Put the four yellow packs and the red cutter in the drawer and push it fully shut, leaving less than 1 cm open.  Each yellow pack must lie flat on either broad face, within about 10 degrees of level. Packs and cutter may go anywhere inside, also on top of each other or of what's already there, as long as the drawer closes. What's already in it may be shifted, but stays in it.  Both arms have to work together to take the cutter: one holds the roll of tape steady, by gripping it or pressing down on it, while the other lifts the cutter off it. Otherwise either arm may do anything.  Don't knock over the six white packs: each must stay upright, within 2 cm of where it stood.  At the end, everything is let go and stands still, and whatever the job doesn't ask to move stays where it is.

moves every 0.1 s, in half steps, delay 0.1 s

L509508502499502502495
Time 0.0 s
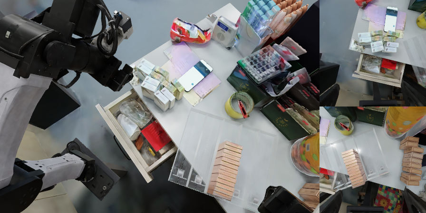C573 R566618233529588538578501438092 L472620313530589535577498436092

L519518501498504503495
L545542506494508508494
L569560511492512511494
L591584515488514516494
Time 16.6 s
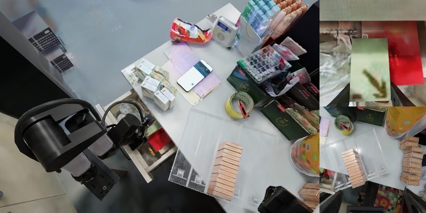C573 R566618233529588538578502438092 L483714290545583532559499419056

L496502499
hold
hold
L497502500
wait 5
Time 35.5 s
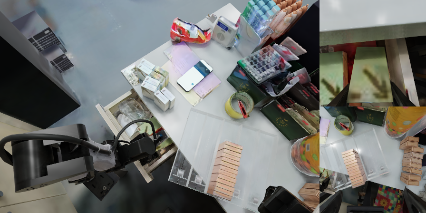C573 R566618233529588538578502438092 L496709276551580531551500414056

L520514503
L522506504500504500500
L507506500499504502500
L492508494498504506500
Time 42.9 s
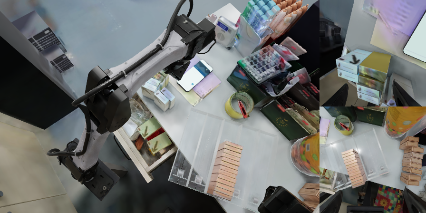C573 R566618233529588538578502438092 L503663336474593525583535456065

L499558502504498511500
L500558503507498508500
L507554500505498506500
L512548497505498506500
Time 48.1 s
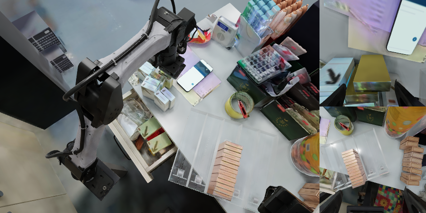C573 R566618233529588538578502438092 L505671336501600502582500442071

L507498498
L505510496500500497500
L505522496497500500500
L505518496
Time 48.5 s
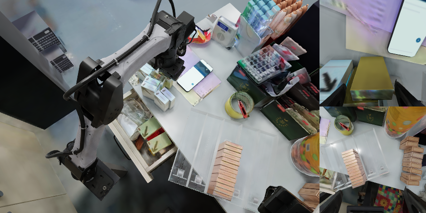C573 R566618233529588538578502438092 L505674335501600501581500442071

L506512499
L504512501
L506512499
L506512499
L503512500
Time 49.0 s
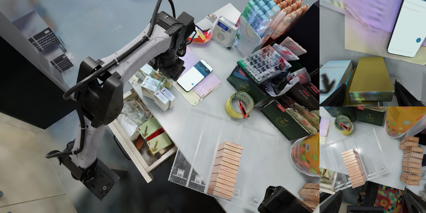C573 R566618233529588538578502438092 L505674335501600501581499442071

L504512498
L504512498
L502512497
L502510497
L502510497
L504510498
L504508498
L504508498
L503508500
L503508500
L504508498
L504508498
L503508500
L504508498
L504508498499500502495
L503508500499500502495
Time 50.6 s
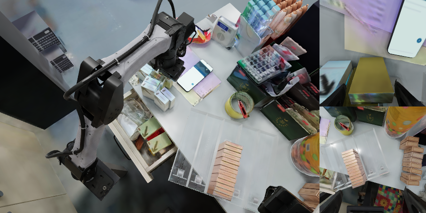C573 R566618233529588538578502438092 L505674335501600501581499442071

L503508500499500502494
L503506500499500502494
L503506500499500502494
L504504498500500500494
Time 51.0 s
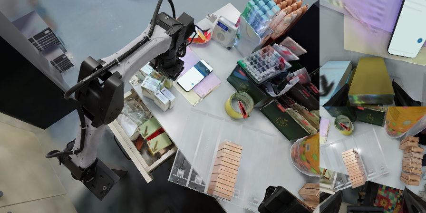C573 R566618233529588538578502438092 L505675335501600500581500442062

L503504500500500500494
L503504500500500500494
L503504500500500500494
L503504500500500500494
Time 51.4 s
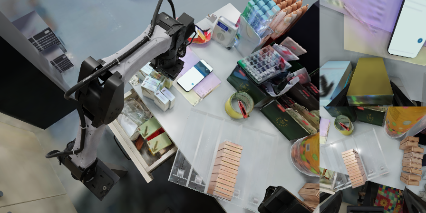C573 R566618233529588538578502438092 L505675335501600500581499442056

L503504500499500502495
L503504500499500502495
L503504500500500500507
L503504500
L510486507501500498500
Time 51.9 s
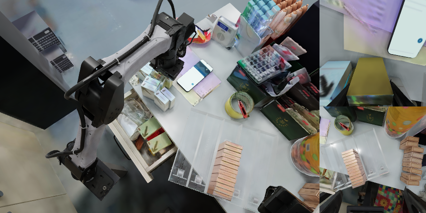C573 R566618233529588538578502438092 L505675335501600500581499442055

L517470515505500496500
L519446519506500495500
L520424520508500493500
L514368515518500486500
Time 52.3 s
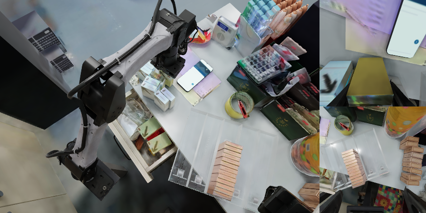C573 R566618233529588538578502438092 L506671336501600500581499442055

L512326511529500477500
L495328484535504473500
L479336455539510471500
L454382401535518473500
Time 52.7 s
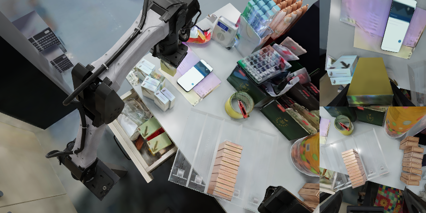C573 R566618233529588538578502438092 L506652336509599510581499442055

L441432367532526474500
L432478343525532479500
L432494343524534481500
L436508351525532479500
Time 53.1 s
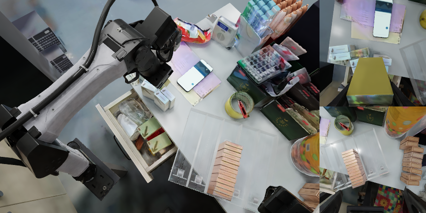C573 R566618233529588538578502438092 L497643316525594524573498432055

L440518359525532476500
L449556388523524475500
L459588418523518475500
L471616449517510480500
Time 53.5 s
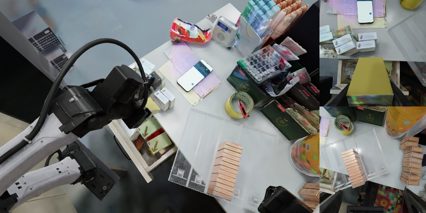C573 R566618233529588538578502438092 L487651295542585533562500421055

L478626469515506483500
L486610482511504486500
L487592483509504487500
L493558490508502489500
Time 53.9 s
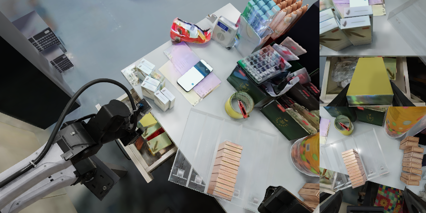C573 R566618233529588538578502438092 L483672289551577538559500420055

L495534494506502492500
L498520496501502498500
L500516497498502503500
L500508500
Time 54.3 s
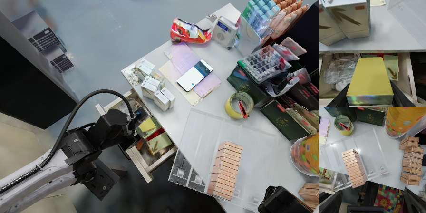C573 R566618233529588538578502438092 L482680288553576538558500419055

hold
L502496501
L503494502
L503494502
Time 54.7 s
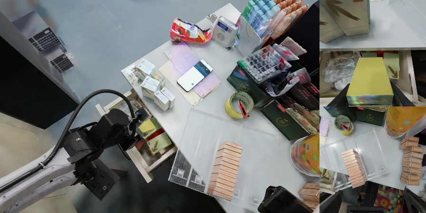C573 R566618233529588538578502438092 L482681287552577537558500419055

L503494502
L502494501
L503494502
L502494501
L502494501
L502494501
L502494501
L502494501
L502504504502500497509
L505514506
L506544509
L505570514
L500592510494498508500
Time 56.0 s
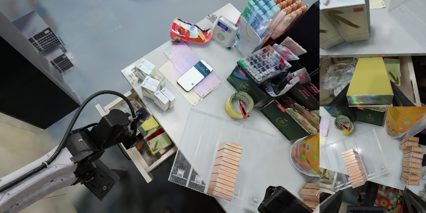C573 R566618233529588538578502438092 L485683290556573540558500418056

L496596505492500511500
L491584498491500513500
L486574495489498514500
L496552502493498512500
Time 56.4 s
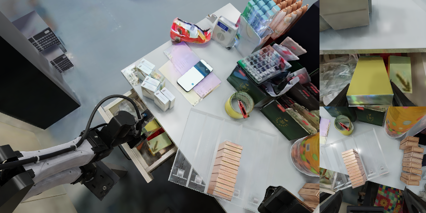C573 R566618233529588538578502438092 L486697292553576538558501418056

L501544508493498512500
L495542504492498514500
L498530506494498511500
L502518507497498508500
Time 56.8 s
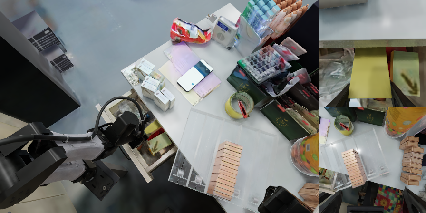C573 R566618233529588538578502438092 L485705291549580534558500418056

L506510509498498506500
L494512501498498506500
L483518493497498508500
L485514494497498508500
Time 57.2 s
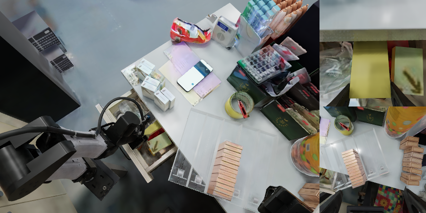C573 R566618233529588538578502438092 L484707290547582532558499418056

L486514495497498508500
L488512496498498506500
L488512496498498506500
L488512496498498506500
L489512494498498506500
L488510496498498506500
L488510496498498506500
L488510496498498506500
L488510496498498506500
L488510496498498506500
L488510496498498506500
L489510494498498506500
L489510494498498506500
L490510497498498506500
L490510497498498506500
L490510497498498506514
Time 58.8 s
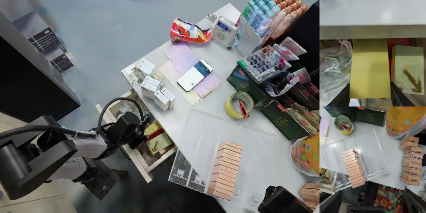C573 R566618233529588538578502438092 L484708290546583532558499418056

L490508497499498504509
L490508497
L491508498
L493506500
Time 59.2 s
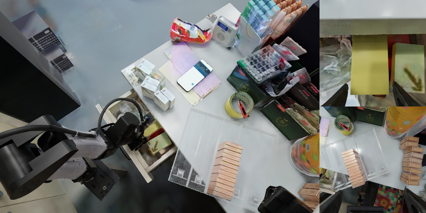C573 R566618233529588538578502438092 L483708289546583531558499418065

L494504501
L496504502
L513472517507498498500
L529442529513500489500
L532406534515500486500
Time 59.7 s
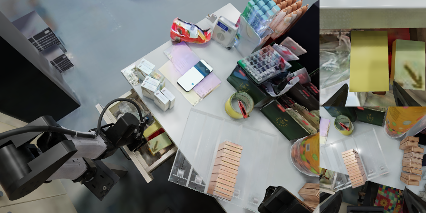C573 R566618233529588538578502438092 L482708288544584530558499418065

L535382533515500483500
L530354527510500490500
L528330526506498495500
L534318535503496502500
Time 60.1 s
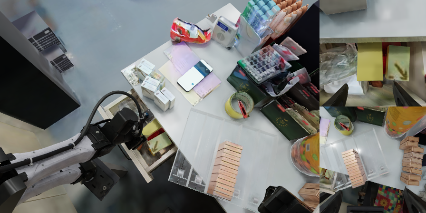C573 R566618233529588538578502438092 L483694289544585529557499418065

L536322539500494510500
L536338569502476521500
L536352596504460528500
L531384627512440534500
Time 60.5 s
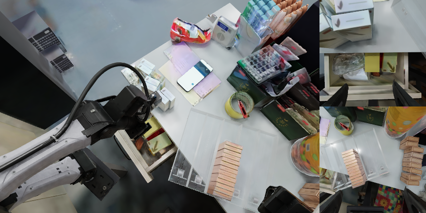C573 R566618233529588538578502438092 L486668294532591525560501420065

L524410642518428536500
L520438649520420540500
L519450653522418541500
L530480634517434535500
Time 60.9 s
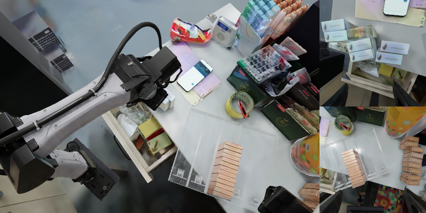C573 R566618233529588538578502438092 L491657313499595530578520441065

L540508611513452527500
L536524576506470519500
L532526554503482512500
L522514538502488507500
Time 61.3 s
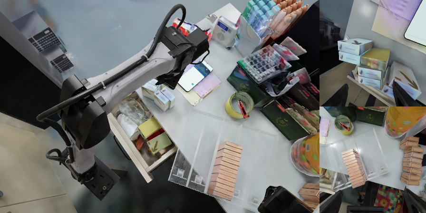C573 R566618233529588538578502438092 L498661328477593528584534457065

L516504529505490504500
L501504518504492505500
L491510508502492507500
L490506507502494507500
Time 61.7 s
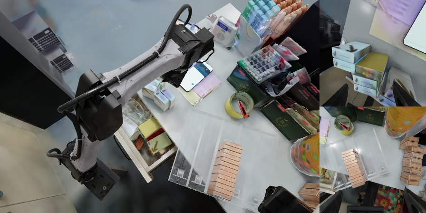C573 R566618233529588538578502438092 L501664330474593526584535458065

L491504508502494507500
L491506508502494507500
L493504510504494505500
L494502511505494504500
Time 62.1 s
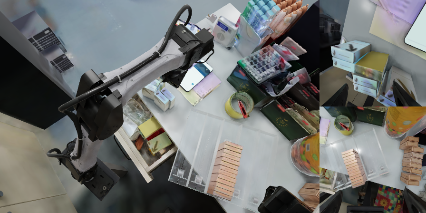C573 R566618233529588538578502438092 L500664329473593525584535458065

L493502510505494504500
L493502510505494504500
L491502508504494505500
L491502508504494505500
L493502510504494505500
L493502510504494505500
L494502511505494504500
L494502511505494504500
L487516515504492505500
L479530519504490508500
L481548516503492510500
L486558512501492508500
L495556506501494508500
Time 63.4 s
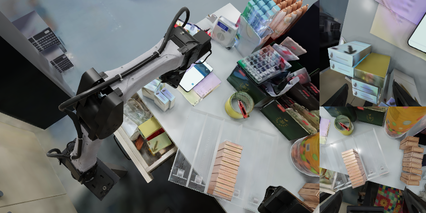C573 R566618233529588538578502437092 L499668330472593524584536459065

L500550503502494507500
L508538499504494505500
L515530493504494505500
L524530488501494506500
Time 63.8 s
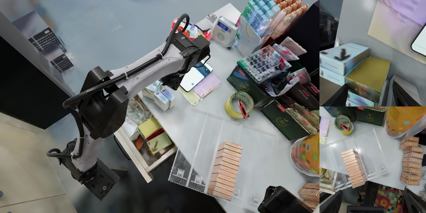C573 R566618233529588538578502437092 L499673331471592525584537461065

L529530484499496504500
L535526483
L541526481
L541524481495496496500
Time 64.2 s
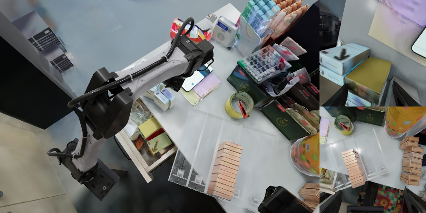C573 R566618233529588538578502437092 L501673331467590528583542462065

L539524481495496496500
L539484487496496485500
L543446492500498473500
L536424494496500465500
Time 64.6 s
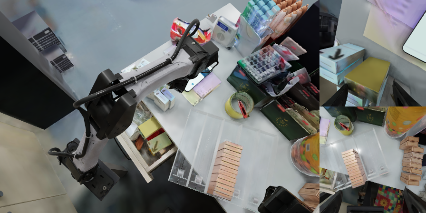C573 R566618233529588538578502437092 L504673329469591527584539462065

L522406494493502462500
L494408498479512457500
L470416507468522452500
L464446511471524459500
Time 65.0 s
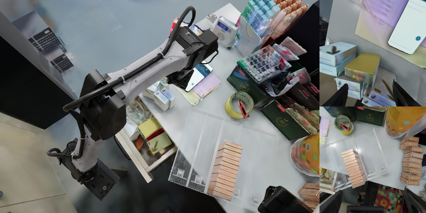C573 R566618233529588538578502437092 L506665328485597518588522458065

L478476503474526464500
L496498489484522478500
L509504487491516486500
L509510492493508492500
